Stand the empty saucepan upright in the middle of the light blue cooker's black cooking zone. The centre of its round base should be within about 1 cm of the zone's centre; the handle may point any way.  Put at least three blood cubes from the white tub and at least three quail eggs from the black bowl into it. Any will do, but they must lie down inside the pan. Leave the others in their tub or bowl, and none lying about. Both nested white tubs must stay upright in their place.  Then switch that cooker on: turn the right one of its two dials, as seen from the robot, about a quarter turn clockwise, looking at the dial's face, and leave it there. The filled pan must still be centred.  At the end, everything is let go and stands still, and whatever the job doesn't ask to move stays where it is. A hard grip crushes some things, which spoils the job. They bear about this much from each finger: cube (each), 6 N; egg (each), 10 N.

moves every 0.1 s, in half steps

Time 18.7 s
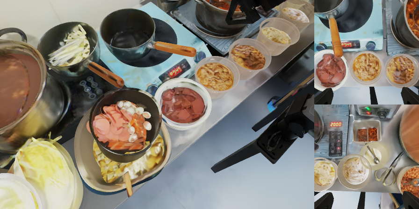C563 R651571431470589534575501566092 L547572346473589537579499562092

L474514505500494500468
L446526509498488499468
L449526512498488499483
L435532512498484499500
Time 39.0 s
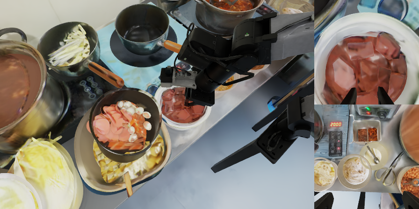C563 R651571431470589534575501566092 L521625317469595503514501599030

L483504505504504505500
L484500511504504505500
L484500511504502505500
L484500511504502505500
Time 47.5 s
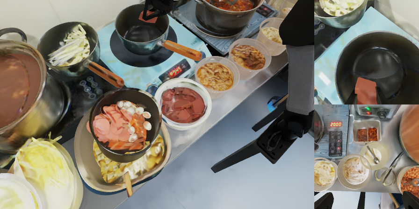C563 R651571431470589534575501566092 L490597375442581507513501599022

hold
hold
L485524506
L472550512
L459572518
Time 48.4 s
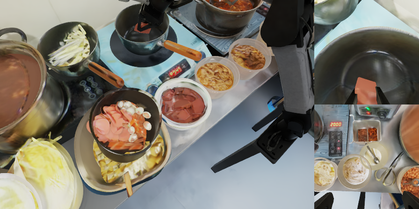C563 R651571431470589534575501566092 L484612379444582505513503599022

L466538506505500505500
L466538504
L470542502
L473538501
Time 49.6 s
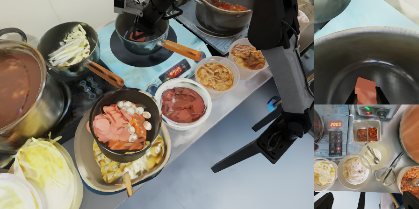C563 R651571431470589534575501566092 L479622381443582505512502599022

L484500501503504503500
L484500501503504503500
L487500499
L492502502
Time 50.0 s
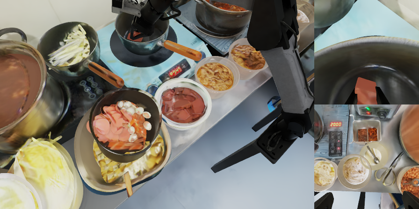C563 R651571431470589534575501566092 L477622380442581506512502599022

L499502504
L504504505
L505504503
L504504501
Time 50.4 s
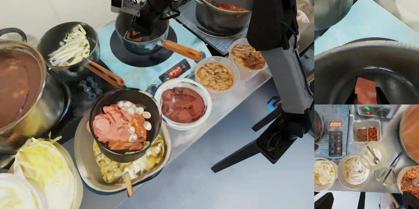C563 R651571431470589534575501566092 L476622381442581507513501599022

L504504501
L504504499
L504504499
L504504499
L504504499
L502504499
L502504499
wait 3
L502502499500500500513
L502502499500500500513
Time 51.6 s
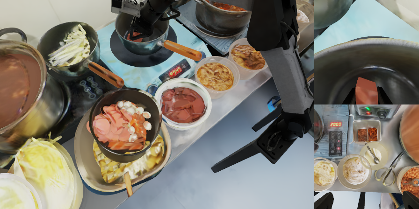C563 R651571431470589534575501566092 L477622381442581507513501599031

L500500500500500500507
L498494501
L498494501
L499494502
L513466496
L526440488
L545404477
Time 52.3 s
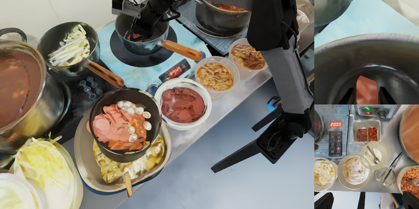C563 R651571431470589534575501566092 L478623380443582506513502599034

L562364463
L554370470
L561376460505496503500
L568400447502492499500
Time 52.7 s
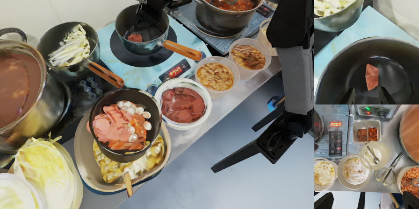C563 R651571431470589534575501566092 L483607376441581508513500599034

L568432439504478491500
L558444440507464490500
L547458439512452490500
L543466433512446490500
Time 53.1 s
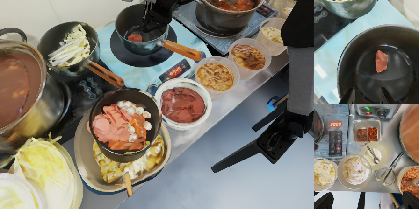C563 R651571431470589534575501566092 L490604370446584502500497600034

L539466426514444492500
L538462421515442494500
L538466416513440494500
L536472408512438492500
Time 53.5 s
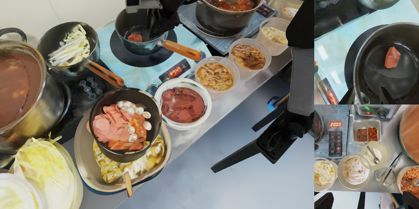C563 R651571431470589534575501566092 L494604364451587496476491597034

L536480407510438491500
L538482408510440491500
L541484409510440491500
L543484411512440492500
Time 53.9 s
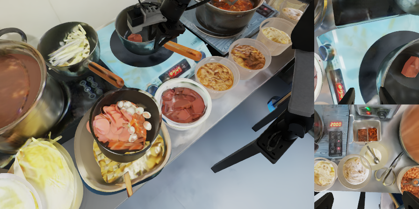C563 R651571431470589534575501566092 L496606354458590489451488587034

L542484415512440492500
L543484417512442492500
L544488421514442490500
L548492422513444488500
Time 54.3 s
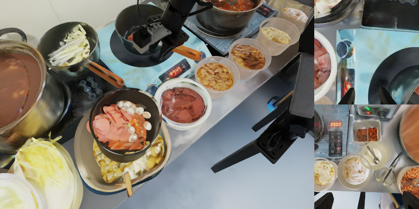C563 R651571431470589534575501566092 L498608344464592484430485570034

L549496424515444487500
L551496425515444487500
L552496427515444487500
L552496427515444487500
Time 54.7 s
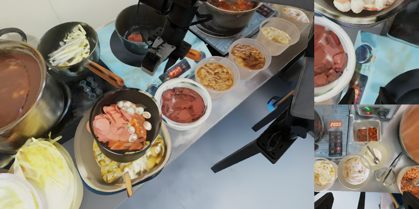C563 R651571431470589534575501566092 L501612335473595483414485549034

L552498429515444485500
L554500433513444486500
L551504440513444486500
L551508446515444485500
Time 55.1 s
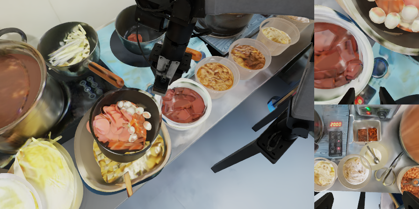C563 R651571431470589534575501566092 L504616326483597483404487525034

L545512454511458488500
L537512462506470492500
L530508475505482496500
L520500482504488501500
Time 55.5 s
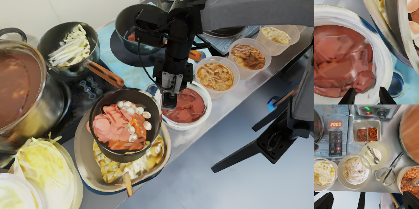C563 R651571431470589534575501566092 L507623322490598484401492512034

L516494483502490501500
L513490482502492501500
L513488482502492501500
L517492480502492501500
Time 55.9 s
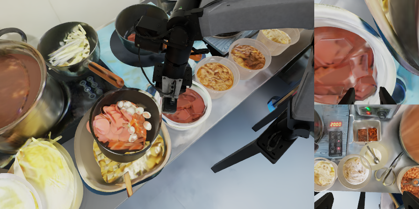C563 R651571431470589534575501566092 L507626321490598485401492510034

L517492480502492499500
L518488484500494500500
L515480487501494502500
L518478489
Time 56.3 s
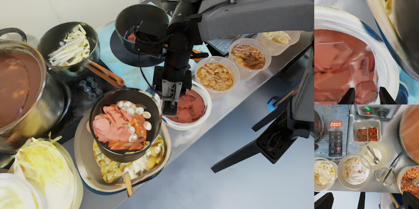C563 R651571431470589534575501566092 L507627320490598485401491509034

L519476488
L519476488
L519476488
L518478489
